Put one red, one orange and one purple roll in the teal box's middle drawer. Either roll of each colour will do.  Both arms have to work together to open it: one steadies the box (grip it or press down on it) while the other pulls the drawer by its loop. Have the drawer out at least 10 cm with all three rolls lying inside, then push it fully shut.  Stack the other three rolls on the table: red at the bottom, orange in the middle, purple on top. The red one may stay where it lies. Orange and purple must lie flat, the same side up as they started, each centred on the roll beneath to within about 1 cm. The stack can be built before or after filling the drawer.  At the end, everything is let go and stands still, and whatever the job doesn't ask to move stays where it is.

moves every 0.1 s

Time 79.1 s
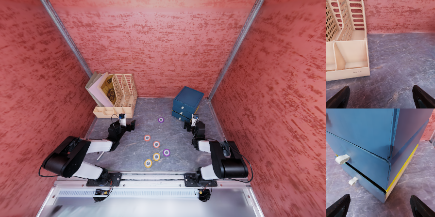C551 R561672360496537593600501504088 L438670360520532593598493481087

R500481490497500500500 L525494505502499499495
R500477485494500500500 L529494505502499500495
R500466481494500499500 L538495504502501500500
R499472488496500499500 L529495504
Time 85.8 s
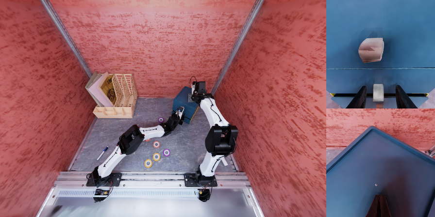C551 R561639394498569572600499503000 L544666374554523581583501444035

R505512495 L499502503499501500460
R505512494498502501500 L499501503500501500469
R505512492497502501500 L499501502500502500488
R505512491496502501500 L500501500500502500492
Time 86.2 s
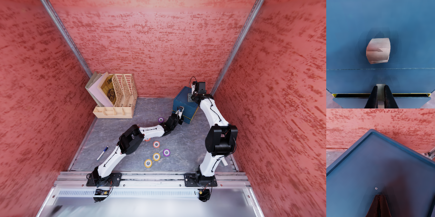C551 R561639395498567574600499503000 L544666375554523581583501444008

R505512491496502501500 L500502500500501500492
R505512491495502501500 L500501500500501500492
R504512491495501500500
R504512491495501500500
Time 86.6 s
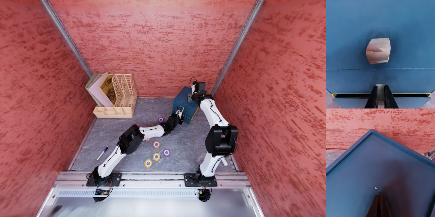C551 R561639394498567574600499503000 L544666375554523581583500444008

R504512492495501500500
R503511493495501500500
R502511495495501500500 L498501497
R501510496496501500500 L496501493
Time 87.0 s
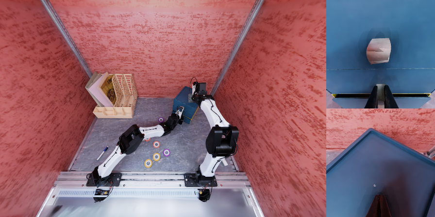C551 R562639394499567574600499503000 L544666375555523581583500444008

R501510496496501500500 L491502486
R501510496496500500500 L486502479
R501509496496500500500 L481503471
R501509497496500500500 L478502467
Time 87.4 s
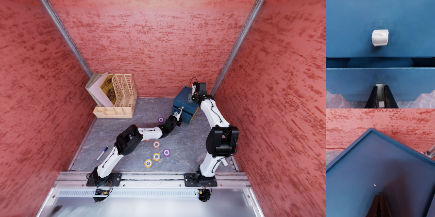C551 R562639394499567574600499502000 L540666370556521580582499443008

R501509497496500500500 L476503464498499502492
R501509497497500500500 L475503465498498502492
R501509498497500500500 L475503464498498502492
R501509498497500500500 L476502465498497502492
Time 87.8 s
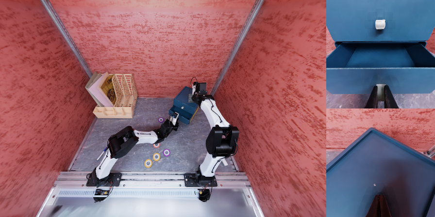C551 R562639393499567574600500502000 L533666360557521580581499442008

R501509498497500500500 L482502474498497502492
R500509498497500500500 L484502476498497502492
R500509498497500500500 L485502477498497502492
R501509498497500500500 L484503475498497502492
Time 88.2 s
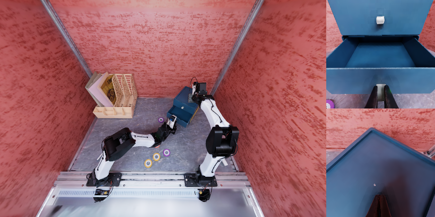C551 R562639393499567574600500502000 L529666354557521580581499442008

R501509498497500500500 L487502479498497502492
R500509498497500500500 L488502482498498502492
R501509498497500500500 L489502483498498502492
R501509498497500500500 L489503482498498502492
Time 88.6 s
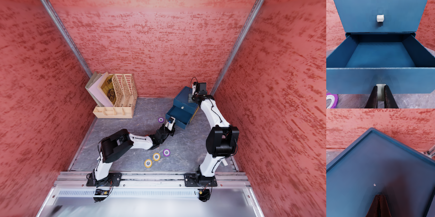C551 R562639393498567574600500502000 L526666351557521580581499442008

R500508498497500500500 L490502484498497502492
R500508498497500500500 L491502486498497502492
R501508498497500499500 L491502486498497502492
R500509498497500499500 L491502484498498502492
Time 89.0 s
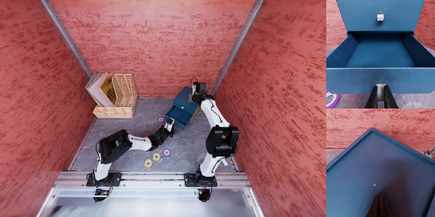C551 R562639393498567574600500502000 L525666349557521580581499442008

R500509498497500499500 L492502485498498502492
R501508498497500500500 L493502487498498502492
R501509498497500500500 L494502490498498502492
R500509498497500500500 L495502490498498502492
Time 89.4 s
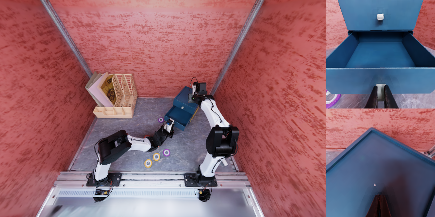C551 R562639393498567574600500502000 L524666347557521580581499442008

R500509498497500499500 L495502491498498502492
R500508498497500499500 L495502491498498502492
R500508498497500499500 L496502492498498502492
R500509498497500499500 L498502494499498502492
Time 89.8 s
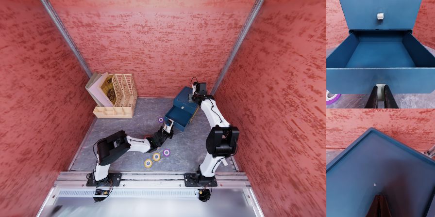C551 R562639393498567574600500502000 L523666346556521580582500443008

R500509498497500499500 L499502497
R500508498497500500500 L499502499
R500508498497500500500 L499502500
R500508499497500500500 L499502500
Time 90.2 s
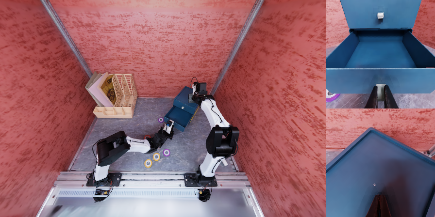C551 R562639393498567574600500502000 L523666345556522580582499443008

R500509498497500499500 L499502501
R500508498 L499502501
R500508499497500499500 L499502501
R499509499497500500500 L499502501
R499509498497500500500 L499502501
R500508499
R500508499
R500500496
R499493494497500499500
R499479491497500499500
R499464490
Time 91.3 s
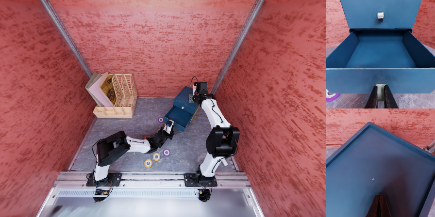C551 R563639390499573569600500501000 L523666345556522580582499443008

R498452492
R490441497503494496500 L499501501500500501532
R482428502505490493500 L499501501500500501532
R479426506509488492500 L500499501500500500524
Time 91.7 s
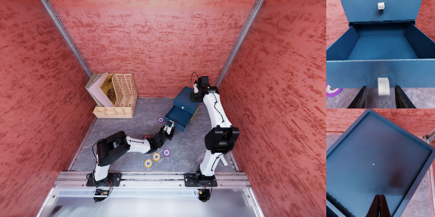C551 R563632384500582558600497504000 L522669345554527580583503444038

R469439499508486491500 L500490497502501496500
R460455490505484491500 L497487492502501494500
R456461490505484491500 L495486488503501494500
R455465491507484492514 L493480484500500494500
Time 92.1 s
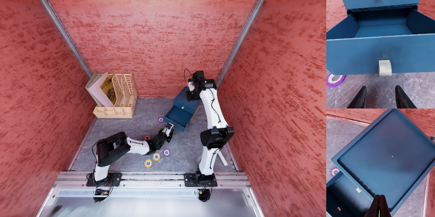C551 R553627378500587549598490518001 L519675341552532579582506443039

R456468492508485493507 L492472482498500494500
R455471492509485494500 L490470480495499495500
R465467502513489496500 L492475486496499495500
R465470503513489498511 L489487484492498498500
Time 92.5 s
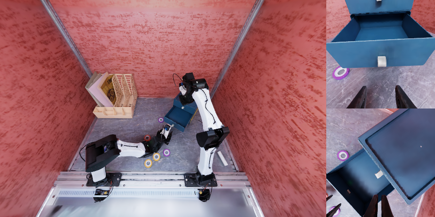C551 R543629369502592539593485532007 L516669335553535578582504443039

R463472503514489498511 L485497480489498501500
R456476501513487499506 L481500475486498503500
R461475506514489500500 L486495481489498500500
R461477504513488501516 L485495481489498501507
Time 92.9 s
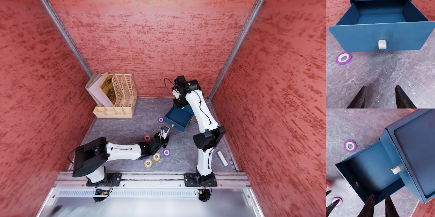C551 R534632363503594533589482543018 L511670329549546574582503443041

R461480504513488502516 L482500478487498502507
R456485501512487502508 L479503472485498504500
R460482505513489503500 L485499477488498501500
R458479505514489505517 L484501477488498502513
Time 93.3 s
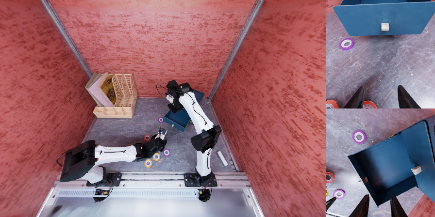C551 R526637357505596526583481553034 L505671322544558569583503444049

R458481505514488505517 L482504474486498503513
R454488502512487505509 L479504470485498504508
R458484505513489506500 L485501476488498501500
R456484506513489507516 L484502475487498502514
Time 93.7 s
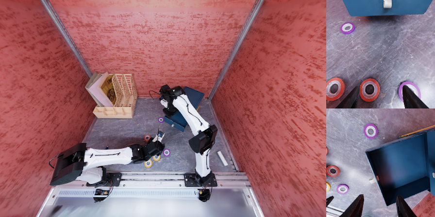C551 R519641351506597522577481561051 L499673314539568562584503445062

R455488506512488508516 L482504473485498503513
R451496503510487507508 L479504468484498504507
R455494506511488508500 L486500475487498501500
R452495508511488509513 L485500475487497501509
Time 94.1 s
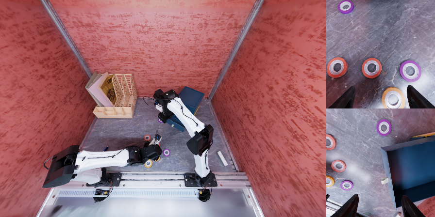C551 R512646346508598517570482569065 L492676306532578554584503445074

R450498508510488510513 L484501473486497502509
R445503505509486510507 L481501468484497504505
R449499507509488511500 L487498475487497502500
R448501507509488512507 L487498475487496502500
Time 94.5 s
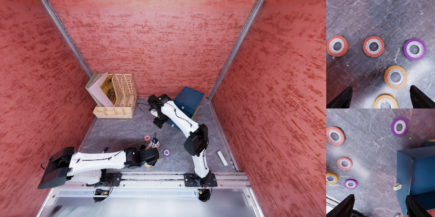C551 R505652341510599512562484577076 L485678298524586544584504446080

R446502507508487514507 L487497473486496502500
R442507503507486514500 L485496469485496502500
R446502506508488514500 L491493476488496500500
R445504505507487514500 L492494478488496500500
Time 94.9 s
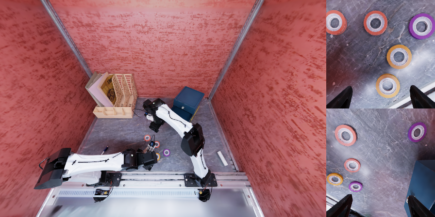C551 R498659337510599508555488583081 L479680290517592534585504447080

R445506505507487515500 L492495479488496500500
R442511502505486515500 L491495476488496501500
R446506505506488515500 L495493481490496499500
R444508505506487516500 L498493485492496499500
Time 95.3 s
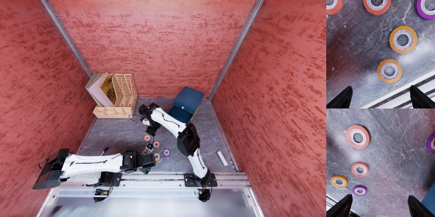C551 R492667333511599503547492588081 L474681285511596526585504448080

R443509504506486516500 L501493489494496498500
R441512502505486516500 L503492490494497497500
R444508503505487516500 L505492492495497496500
R447506505505489517500 L507491494496497495500
